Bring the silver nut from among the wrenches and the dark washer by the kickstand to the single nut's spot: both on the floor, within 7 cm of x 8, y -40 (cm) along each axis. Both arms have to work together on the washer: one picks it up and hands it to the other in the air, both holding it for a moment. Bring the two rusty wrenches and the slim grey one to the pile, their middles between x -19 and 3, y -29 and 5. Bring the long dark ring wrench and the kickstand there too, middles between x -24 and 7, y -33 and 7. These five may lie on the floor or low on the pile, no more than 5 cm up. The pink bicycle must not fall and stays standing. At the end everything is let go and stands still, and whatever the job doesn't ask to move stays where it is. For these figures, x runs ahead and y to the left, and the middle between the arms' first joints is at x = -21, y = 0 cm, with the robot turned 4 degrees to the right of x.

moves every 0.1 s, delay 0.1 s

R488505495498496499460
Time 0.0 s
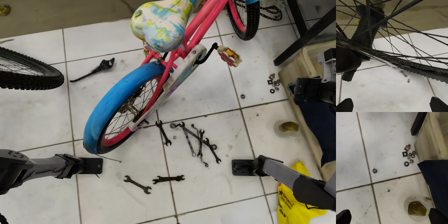C578 R615640304501587549600498501092 L337643307501556583600499499092

R475509491496491498460
R464514485495487497462
R462513480495486496482
R467510478496489495490
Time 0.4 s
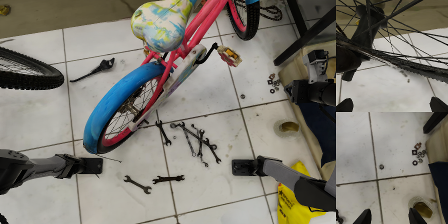C578 R604645302495590544599498516036 L337643307501556583600499499092

R469509477496490495500
R470512475495490495500
R472514475494490495500
R472515474494490495500
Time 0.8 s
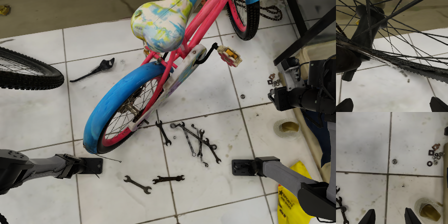C578 R593648299492591540595496530036 L337643307501556583600499499092

R472515473495489495500
R474515474495490495500
R475514474495490495500
R475514474496490495500
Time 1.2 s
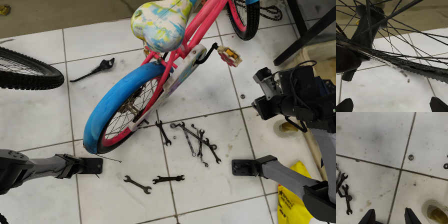C578 R581654293489594532589495546036 L337643307501556583600499499092

R475514475496490495500
R475516474496490495500
R475515476496490495500
R475517477496490494500
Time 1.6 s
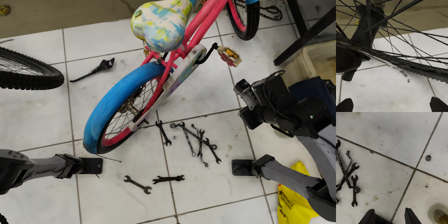C578 R570659285488596525580494560036 L337643307501556583600499499092

R474518479496490494500
R473520479496490494500
R472521479497489494500
R471520478498489495500
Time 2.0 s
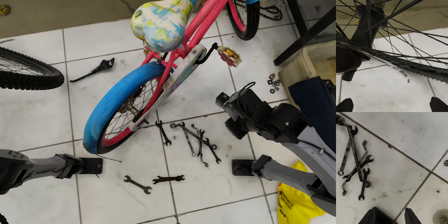C578 R558665276489598517567495574036 L337643307501556583600499499092

R471520478498490495500
R471520478498490495500
R472521478498490495500
R473521477498490495500
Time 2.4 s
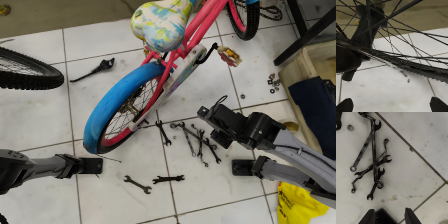C578 R546671268490599512554495584036 L337643307501556583600499500092

R473521476499490495500
R473521475499490495500
R474521474499490496500
R474521474499490496500
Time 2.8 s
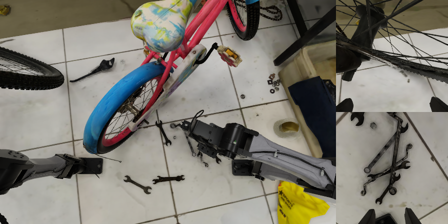C578 R538677261492599509543495590036 L337643307501556583600499499092

R474521473498490496500
R474521472498489496500
R472520472498489497500
R471517471498489499500
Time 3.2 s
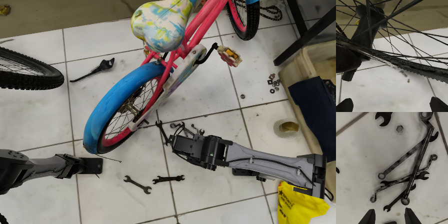C578 R528686251497600506528495596036 L337643307501556583600499500092

R469515470498489500500
R469514469498489500500
R469515468497489500500
R470516467497488500500
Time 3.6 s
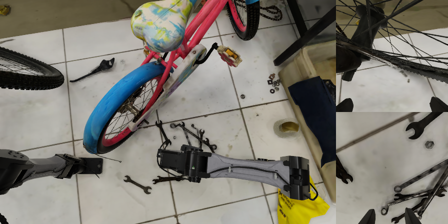C578 R519693242498600505515495599036 L337643307501556583600499500092

R472517466497488499500
R473517466497487499500
R476516468496488499500
R480514472497490499500
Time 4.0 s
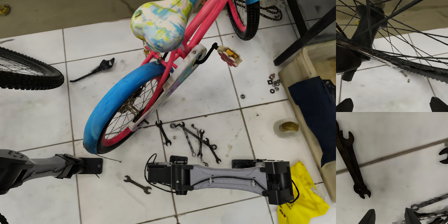C578 R511699234499600504504496600036 L337643307501556583600499500092

R483510477497491500500
R488505483497494500500
R491504485497495500500
R492504487498495499500
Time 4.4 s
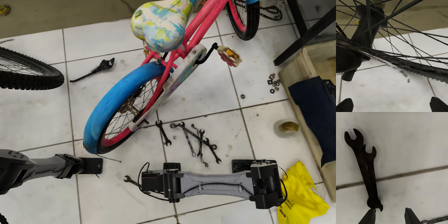C578 R507703228499600502497498600036 L337643307501556583600499500092

R492505486498495499500
R493505486498495498500
R494504487498495499500
R494504488498496499500
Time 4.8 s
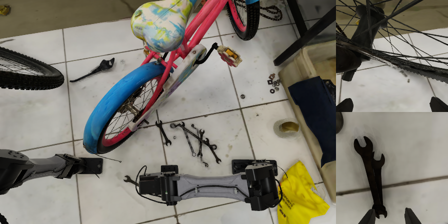C578 R504705225499600502493498600036 L337643307501556583600499500092

R495504488498496499500
R495504488498496498500
R496502490498497498500
R498500492498497498500
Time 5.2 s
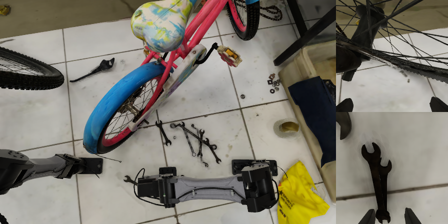C578 R503706224498600502491498600036 L337643307501556583600499500092

R500499494498498498500
R501499495498498498500
R501499495498498498500
R501499495498498498500
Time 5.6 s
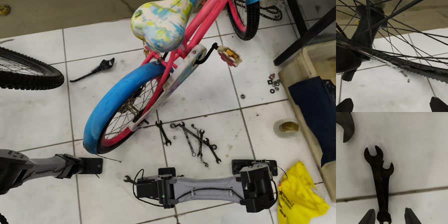C578 R502706223498600501490498599036 L337643307501556583600499500092

R502500496
R504501497
R505501498
R505500499
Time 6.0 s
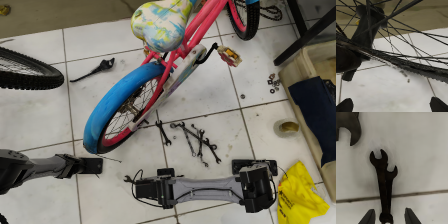C578 R502706222499600500489500599036 L337643307501556583600499500092

R503500500
hold
hold
hold
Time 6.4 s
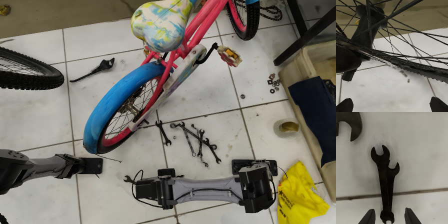C578 R503706222500600500489500599036 L337643307501556583600499500092

hold
R500506498500497501500
R500512496500494501500
R500514495500494501500
R501518496500495500500
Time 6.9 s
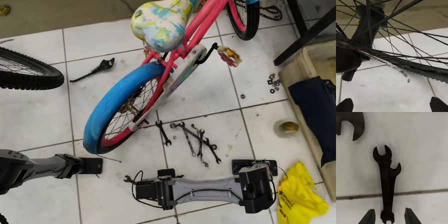C578 R502706221499600500485500599036 L337643307501556583600499500092

R502520498500497500500
R501520500
R501519500
R500517500
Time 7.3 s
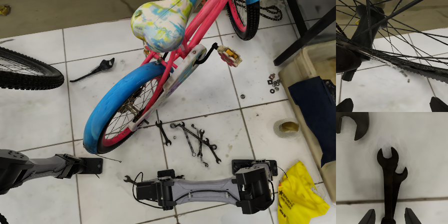C578 R503710220500600500483500598036 L337643307501556583600499500092

R500516500
R501515500
R501515500
R501513500
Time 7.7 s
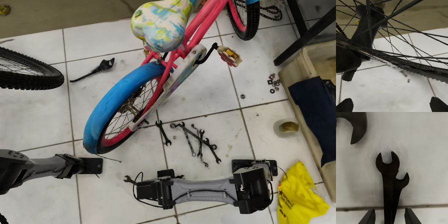C578 R503712220500600500482500598036 L337643307501556583600499500092

R501511500
R502510500
R502509500
R502509500
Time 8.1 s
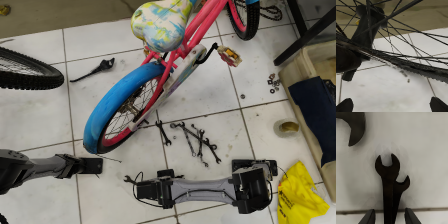C578 R502713220500600500482500598036 L337643307501556583600499500092

R502506500
R500504500
hold
hold
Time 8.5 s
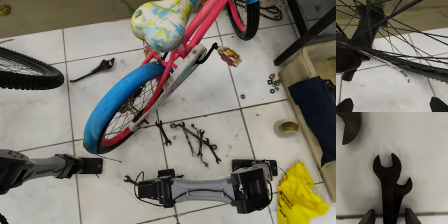C578 R503715220500600500482500598036 L337643307501556583600499500092

hold
R500500500500500500495
R500500500500500500495
R500500500500500500490
R500500500500500500490
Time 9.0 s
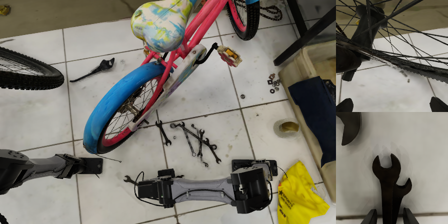C578 R503715221499600500482500598029 L337643307501556583600499500092

R501500499500500500490
R501500499500500499490
R501500499500500499490
R501500499499500499491
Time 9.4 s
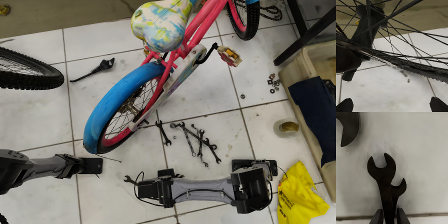C578 R503715221499600500482500598017 L337643307501556583600499500092

R501500499499500499492
R501500499500500499495
R501500499500500499495
R501493499500500499505
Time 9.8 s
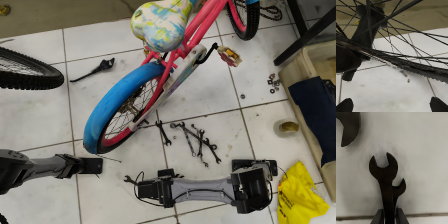C578 R503715221499600500482500598016 L337643307501556583600499500092

R501485499
R501478499
R500471500
R497474502
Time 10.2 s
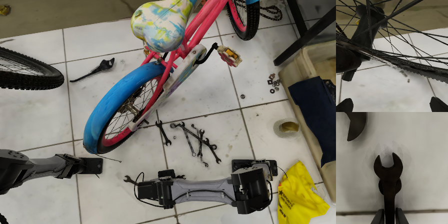C578 R504714220501600499482501598015 L337643307501556583600499500092

R497479503
R499483504
R498484504
R496484504501500503500
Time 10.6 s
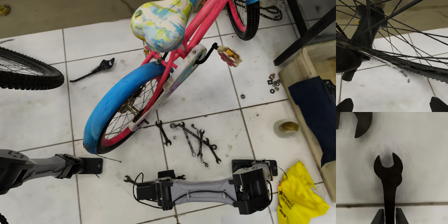C578 R504712220503600499482501598015 L337643307501556583600499500092

R495485503501500504500
R495486503501500504500
R496489503501500503500
R497490503500500503500
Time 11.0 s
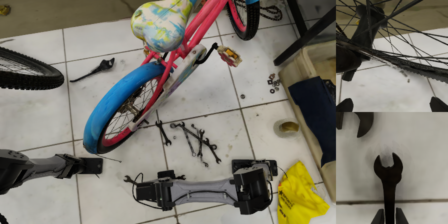C578 R504710220503600499482501598015 L337643307501556583600499500092

R497493502
R499497502
hold
R500502501
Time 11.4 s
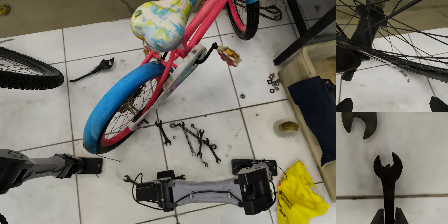C578 R503707219500600499481501598015 L337643307501556583600499500092

R500502501
R500502501
R500502501
R500502501
R500502501
R500502501
R500502501
R500502501
R507499512501504499500
R514495523500507499500
R522492534500511499500
R527488538500513499500
R524488534500512500500
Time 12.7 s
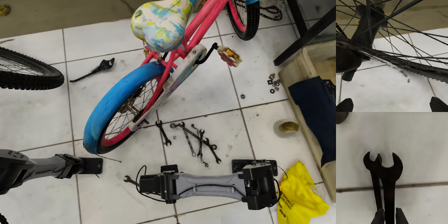C578 R508705229501600499490501599015 L337643307501556583600499500092

R525490531500511500500
R529494532500512498500
R530495532500512498500
R530494533500513498500
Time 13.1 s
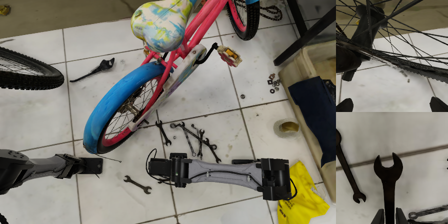C578 R514702238500600499500501600015 L337643307501556583600499500092

R532494532500513498500
R532495531500512498500
R535496531500512498500
R536497530500512498500
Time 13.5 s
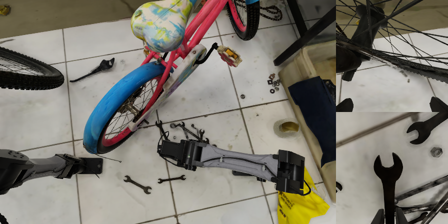C578 R523699249499600499515501599015 L337643307501556583600499500092

R536498529500511497500
R536500529500511497500
R537502528500512497500
R538505527500512497500
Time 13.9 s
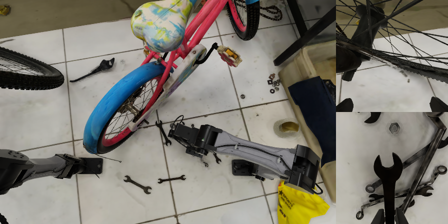C578 R532698260498600499530501595015 L337643307501556583600499500092

R537509526500512498500
R536513526500511499500
R533516525500511499500
R528519524501511501500
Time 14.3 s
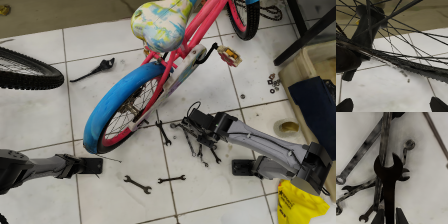C578 R545700269501600498544502590015 L337643307501556583600499500092

R523520522502509502500
R519519519502508502500
R510513513502504502500
R504514509503502502500
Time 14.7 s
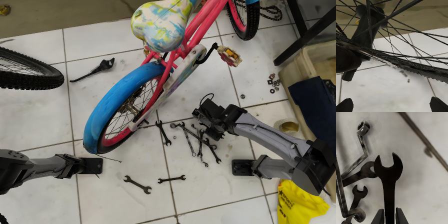C578 R554705275501600497555502584015 L337643307501556583600499500092

R502517505
R503519503502501501500
R503518504
R502515504
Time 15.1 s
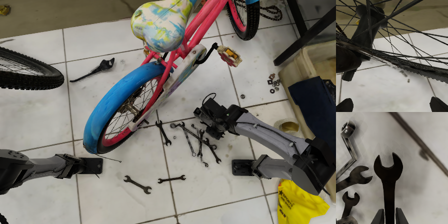C578 R555708276499600499556502583015 L337643307501556583600499500092

R502515503
R502516502
R503518501
R503519500
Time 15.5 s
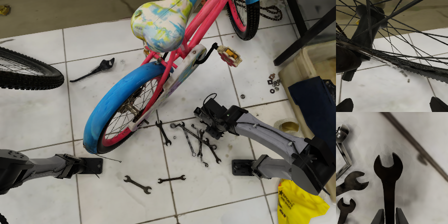C578 R555710277497600501556501583015 L337643307501556583600499500092

R503518499
R503515499498501497500
R503512499
R503511499
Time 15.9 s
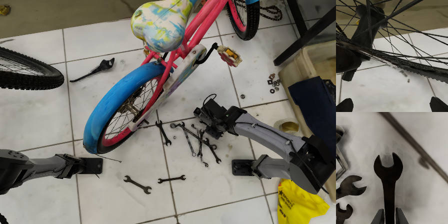C578 R555712277497600500556501583015 L337643307501556583600499500092

R503510500
R503510500
R503508500
R502505499
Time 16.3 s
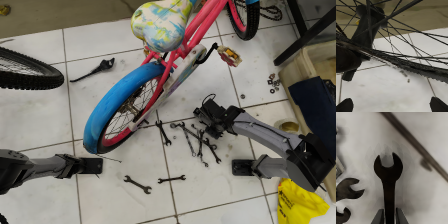C578 R555714277498600499556501583015 L337643307501556583600499500092

R502503499
R502502499
R502502499
hold
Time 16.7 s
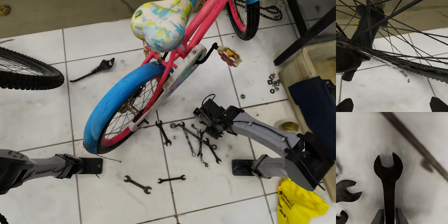C578 R556715277499600499556501583015 L337643307501556583600499500092

hold
hold
hold
R500499500500500500517 L504514499498501500460
R500499500500500500517 L508529498496503500460
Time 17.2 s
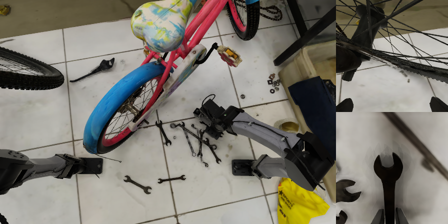C578 R556715277499600499556501583020 L337643307501556583600499500074

R500499500500500500511 L507527497497502500462
R499491499 L510526495497503503482
R499484499 L511524494497504506490
R498477499 L515531492496505507500
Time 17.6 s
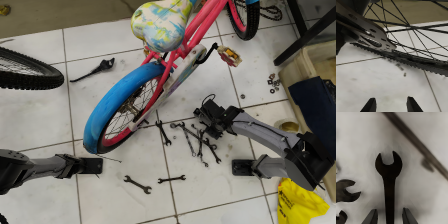C578 R556715277500600499556501583031 L339656305506560580600493498038

R493471496501498501500 L517533490495506507500
R486467494502496502500 L519533489495506508500
R484465490501495502500 L520531488495507508500
R486471490501495502500 L515520491497506508500
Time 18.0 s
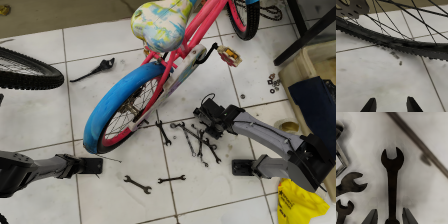C578 R554710276500600499554501584031 L345669300509565575600493495038

R484475485500494501500 L516518491497506508500
R480477479500493501500 L520520489495506508500
R473476475500491501500 L527526486494507508500
R478479482500493502500 L521518490495506507500
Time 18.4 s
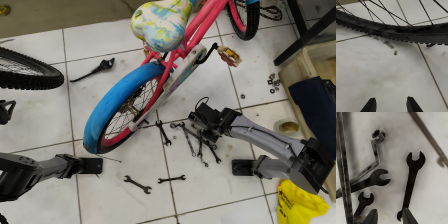C578 R549706272501600499548501588031 L350676297509569572599496491038

R480484481500494501500 L522518490494507508500
R480488477499493500500 L525520489493507508500
R475489472499491500500 L533525486491508507500
R479491478499493500500 L525518489493507506500
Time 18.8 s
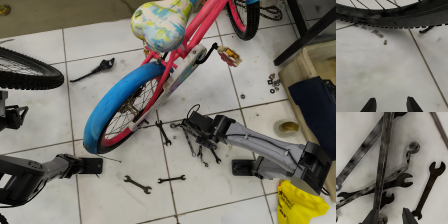C578 R542703266499600500540501592031 L357683293511573567599499485038

R480493479499494499500 L524517490493507507500
R479494476498494499500 L527520489492508507500
R474494471499492499500 L535525486490509506500
R480493476499493500500 L525518489492507506500
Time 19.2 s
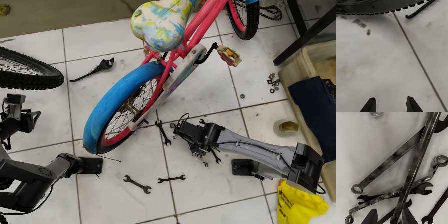C578 R535703260500600499532501595031 L366689290512579561597502478038

R481493477499494500500 L525518489491507506500
R480494476499494500500 L528520488490508506500
R476495471499492500500 L535524486489509506500
R481495475499493500500 L525518488491506505500
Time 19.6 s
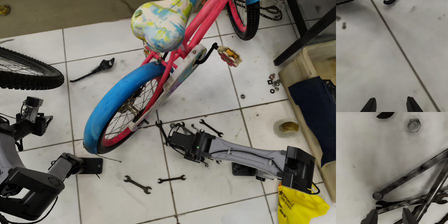C578 R528703252501600499523501597031 L377696287514585551594505466038

R482495475499494500500 L525518488491505505500
R480495473499493500500 L527519488489506505500
R475495468499492500500 L536523487487508505500
R473496462499490500500 L537523486487509506500
